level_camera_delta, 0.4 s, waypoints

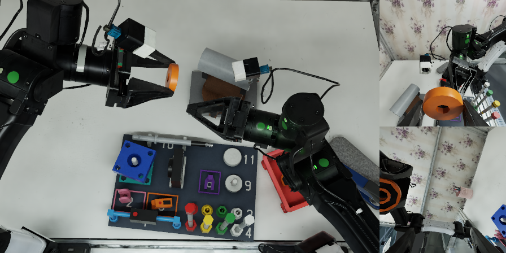R 19 656 267, -96 7 27, 14 96 25, 67. L -33 568 290, 96 29 -3, -2 -3 -100, 46. Camera 990, 1 94 34, 100 -1 0

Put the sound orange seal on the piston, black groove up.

R511446496499515528501 L500502501500500500454
